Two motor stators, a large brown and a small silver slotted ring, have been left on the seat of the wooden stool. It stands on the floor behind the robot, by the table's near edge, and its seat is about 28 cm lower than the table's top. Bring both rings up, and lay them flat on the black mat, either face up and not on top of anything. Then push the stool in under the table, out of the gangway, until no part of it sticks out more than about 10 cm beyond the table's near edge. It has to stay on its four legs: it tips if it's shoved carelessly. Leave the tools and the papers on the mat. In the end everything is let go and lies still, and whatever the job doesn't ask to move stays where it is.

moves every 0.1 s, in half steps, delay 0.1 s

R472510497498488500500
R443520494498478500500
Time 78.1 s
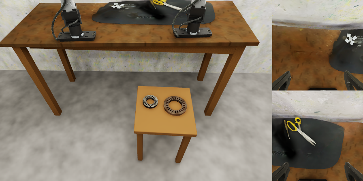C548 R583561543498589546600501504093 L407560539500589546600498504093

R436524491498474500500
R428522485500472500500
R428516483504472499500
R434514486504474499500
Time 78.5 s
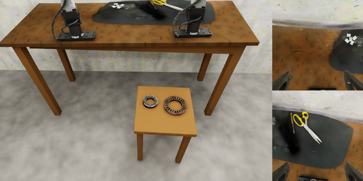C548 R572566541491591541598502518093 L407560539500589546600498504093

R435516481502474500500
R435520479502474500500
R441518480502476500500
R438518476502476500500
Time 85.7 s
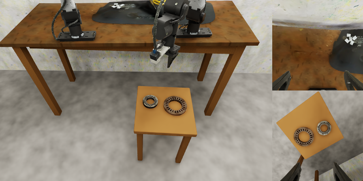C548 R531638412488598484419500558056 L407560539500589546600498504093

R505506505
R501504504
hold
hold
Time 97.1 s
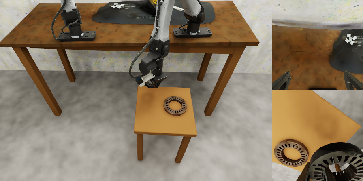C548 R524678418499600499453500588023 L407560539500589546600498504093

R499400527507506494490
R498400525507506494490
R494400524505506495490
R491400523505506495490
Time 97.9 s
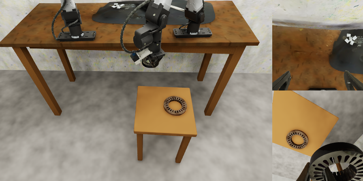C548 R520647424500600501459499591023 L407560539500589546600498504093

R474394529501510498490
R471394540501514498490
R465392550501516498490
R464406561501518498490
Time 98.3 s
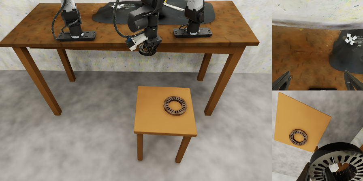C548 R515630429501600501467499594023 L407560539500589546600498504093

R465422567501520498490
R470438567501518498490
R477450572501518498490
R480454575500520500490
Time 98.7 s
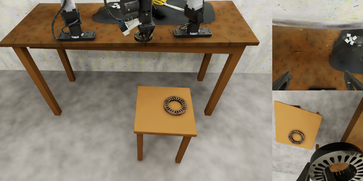C548 R510621439503600502478499597023 L407560539500589546600498504093

R483458570499518502490
R497462571497518505490
R509468570497518505490
R520476571497518505490
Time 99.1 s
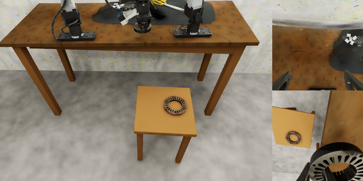C548 R509617452503600502489498599023 L407560539500589546600498504093

R533486574498520500490
R539492575500520500490
R537494565500518500490
R528494569498520500490
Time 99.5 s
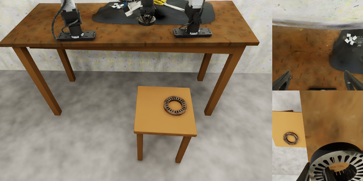C548 R514615465502600501502499600023 L407560539500589546600498504093

R517494574499524502490
R505496554499518502490
R481498548499514502490
R456498548499512502490
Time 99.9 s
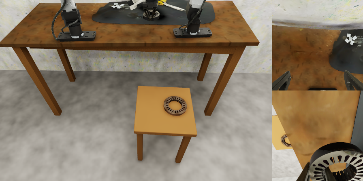C548 R518615476503600501516498599023 L407560539500589546600498504093

R444498547497512503490
R423498555497514505490
R414496551498510507490
R418496541500508506490
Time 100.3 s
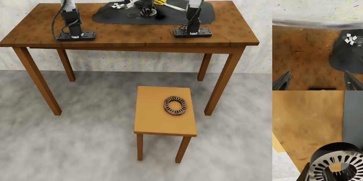C548 R513615484505600501523498597023 L407560539500589546600498504093

R414498544500508506490
R415498546500508506490
R428498541499506504490
R429500545499506504490
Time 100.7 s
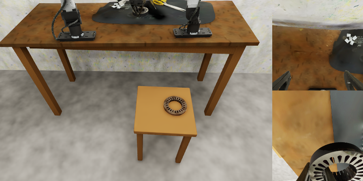C548 R500616492503600501528498596023 L407560539500589546600498504093

R427500547499506502490
R419504555499508502490
R416508560499508504490
R424514558499508502490
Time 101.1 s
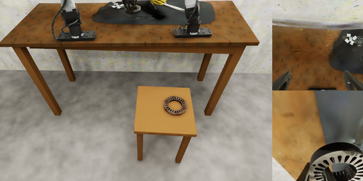C548 R491616498503600501531498595023 L407560539500589546600498504093

R430516559498508500490
R433526560498508500490
R435536560498506500490
R452532545
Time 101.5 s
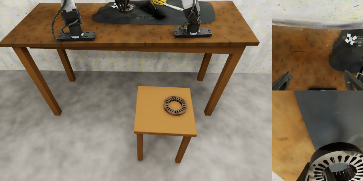C548 R480620508503600501535498594023 L407560539500589546600498504093

R465540534498504500490
R473542523
R472544521
R467544525500502506490
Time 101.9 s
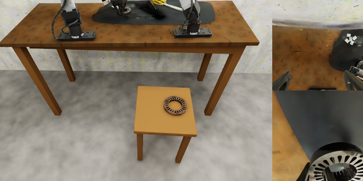C548 R477626512505600500537498593023 L407560539500589546600498504093

R467538525500502508490
R469530522500502508490
R471522518500502508490
R474520513500502506490
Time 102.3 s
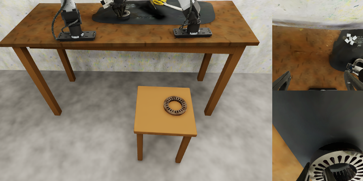C548 R476631514505600500537498593023 L407560539500589546600498504093

R476522510500502506490
R478524510500502506490
R480528509
R484528508
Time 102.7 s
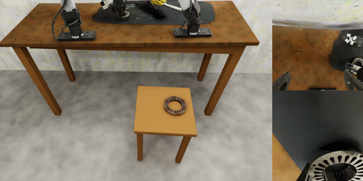C548 R475633515504600500537498593023 L407560539500589546600498504093

R487528505
R491526504
R491522504
R493520504
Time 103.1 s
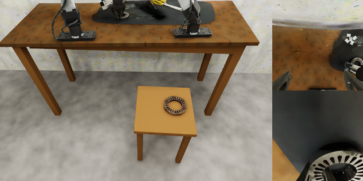C548 R474634515502600501537498593023 L407560539500589546600498504093

R493520504
R493516504
R495516503
R496516501
R496516501
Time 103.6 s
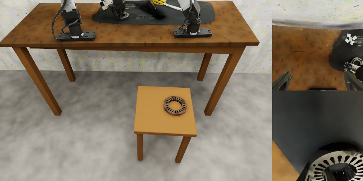C548 R474634515502600501537499593023 L407560539500589546600498504093

R497516503
R497514503
R497514503
R497514503
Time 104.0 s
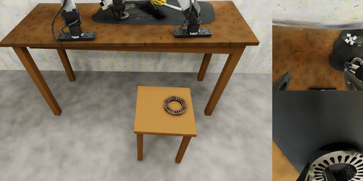C548 R474634515503600500537499593023 L407560539500589546600498504093

R497514503
R497514503
R497514503
R497514503500500500520
R497514503500500500520
R497514503500500500518
R500500500500500500500
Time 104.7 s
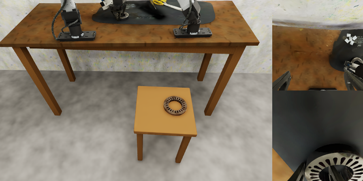C548 R474634516503600500538499592041 L407560539500589546600498504093

hold
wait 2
R497476495
R496452491
R497416472500496500500
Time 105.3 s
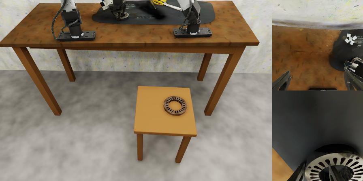C548 R473634517503600500539499592042 L407560539500589546600498504093

R504384451500492500500
R519390427500486498500
R526398400500480498500
R530404389500476500500
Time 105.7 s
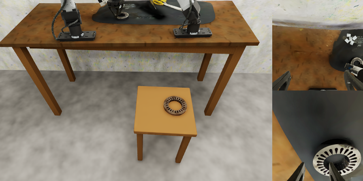C548 R471627513502600500535499594042 L407560539500589546600498504093

R530422416500482500500
R536438421500484500500
R541450417500482500500
R546454406500478500500
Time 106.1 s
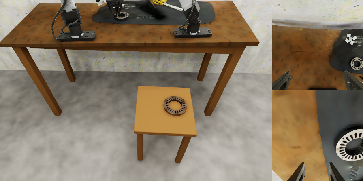C548 R473621500503600500525499597042 L407560539500589546600498504093

R540448397501474504500
R539446399502474508500
R542448405500476508500
R550452411500476508500
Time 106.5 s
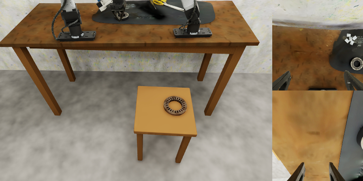C548 R479620486506600500512499599042 L407560539500589546600498504093

R555456414500476508500
R558458413500474506500
R559460417500474506506
R562462418500472508506
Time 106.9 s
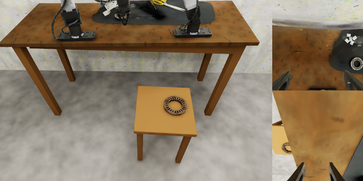C548 R487618471505600501497499600044 L407560539500589546600498504093

R566464419500472506500
R552464444500480506500
R547466443498478507500
R553470439498476507500
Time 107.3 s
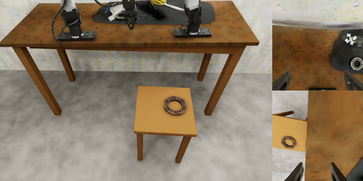C548 R493618462504600501486499599047 L407560539500589546600498504093

R563470430499472504500
R566468419499466504507
R564468420498466507507
R560472433497470505500
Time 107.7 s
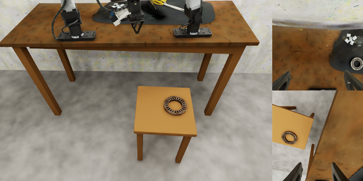C548 R500617451504600502471499596052 L407560539500589546600498504093

R560474435499470504500
R559476431497468505500
R559478440497470503500
R561480439497468503505
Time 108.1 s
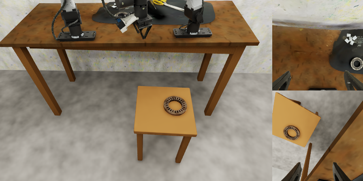C548 R507617439503600502455499589054 L407560539500589546600498504093

R563482439497468503500
R560482444497470505500
R564486443497468505500
R566488444497468503500
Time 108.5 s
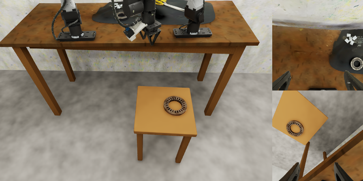C548 R515619429503600503441499580058 L407560539500589546600498504093

R561486449497472503500
R566490450497470503500
R568498450497468503500
R565500457496470501500
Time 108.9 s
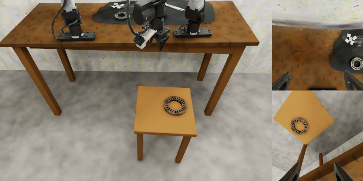C548 R523620419501600503428499570058 L407560539500589546600498504093

R568510458498470500500
R569522462498472500500
R573532463500470500500
R574544467500470500500
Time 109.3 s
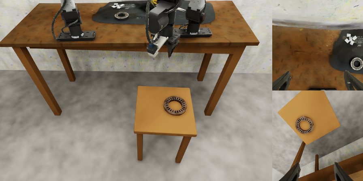C548 R532624412500600502418499557058 L407560539500589546600498504093

R567550471498472500500
R562550476498474500500
R558554477496476501500
R556558478496478501500
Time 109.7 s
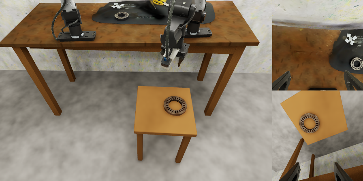C548 R542634407501600504411499545058 L407560539500589546600498504093

R547548484496482501500
R544552485496482501500
R542554485494484501500
R536544489494486501500
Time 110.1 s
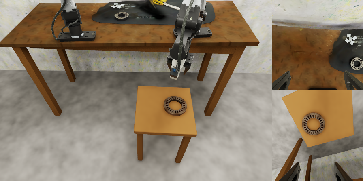C548 R548645405500600504407499536058 L407560539500589546600498504093

R539550492496486501500
R538554488494486501500
R533544492496488501500
R534550496496486501500
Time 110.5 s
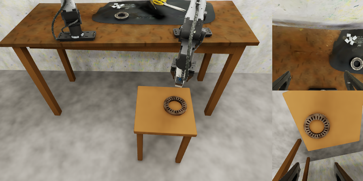C548 R553655404500600503405499530058 L407560539500589546600498504093

R533552492496486501500
R531544492496488501500
R534552496498488500500
R532556496496488499500
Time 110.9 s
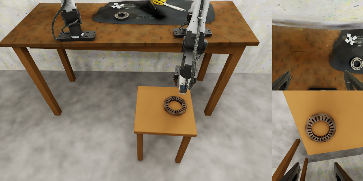C548 R557666404500600504403499524058 L407560539500589546600498504093

R528546495496488499500
R529550499496488499500
R527544493496490501500
R527544491496490501500
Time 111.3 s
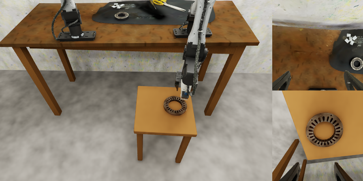C548 R560677404500600503402499520058 L407560539500589546600498504093

R521528495498490500500
R515518488496494499500
R510512483494494500500
R511512485494494500500
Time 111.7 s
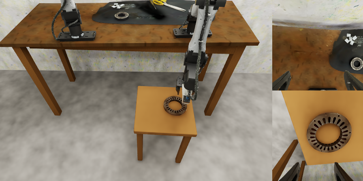C548 R562683405500600504402499518058 L407560539500589546600498504093

R513512493498494500500
R513508495
R515506492498494500500
R513504493
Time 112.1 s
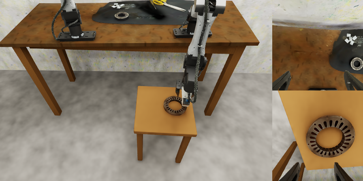C548 R562687404500600502402499518058 L407560539500589546600498504093

R513504493
R511500493
R511496493
R511490495
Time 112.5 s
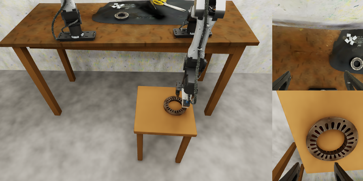C548 R563690404499600502402499517058 L407560539500589546600498504093

R512488497
R512488499
R512488499
R510488499
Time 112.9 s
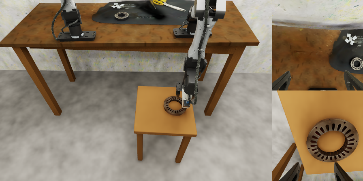C548 R563690403499600501401499516058 L407560539500589546600498504093

R504488501
R500488500
R499488496
R499490494
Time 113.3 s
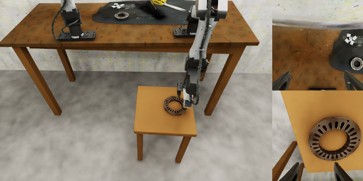C548 R564690404500600503401499515058 L407560539500589546600498504093

R499492494
hold
hold
hold
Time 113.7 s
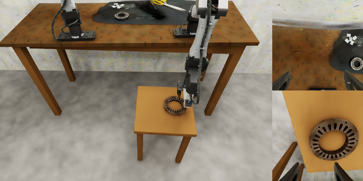C548 R564689403499600502401499515058 L407560539500589546600498504093

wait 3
R506530499500498498500
R512554497500496498500
R514562497
R513570503502494500500
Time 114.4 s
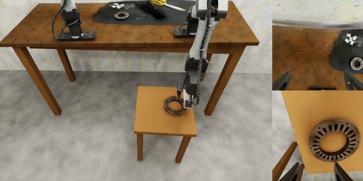C548 R564691403499600501401499515058 L407560539500589546600498504093

R509562502
R503558497
R502552500
R502542501
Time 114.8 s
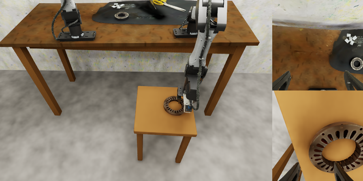C548 R565699402499600502401499513058 L407560539500589546600498504093

R503538505
R504536507
R504538507
R504540509
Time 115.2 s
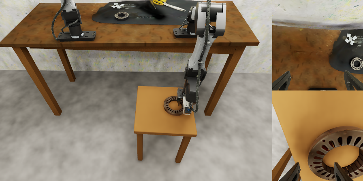C548 R565702402499600501401499513058 L407560539500589546600498504093

R504540509
R504534509
R505526511
R505522511
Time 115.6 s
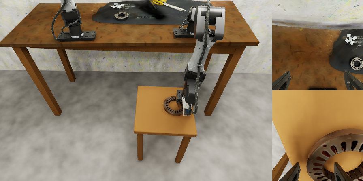C548 R565705402499600501401499513058 L407560539500589546600498504093

R505520511
R505520511
R505520511
R505518511
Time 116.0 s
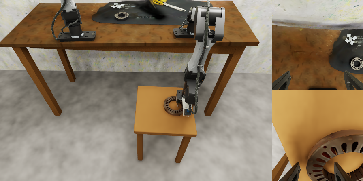C548 R565705402499600501401499513058 L407560539500589546600498504093

R504512507
R502504501
hold
hold
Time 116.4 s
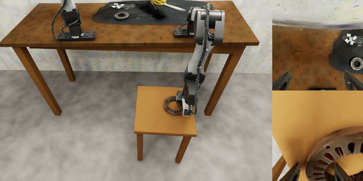C548 R566707403499600502401499513058 L407560539500589546600498504093

hold
hold
hold
R500500500500500500460
R500500500500500500460
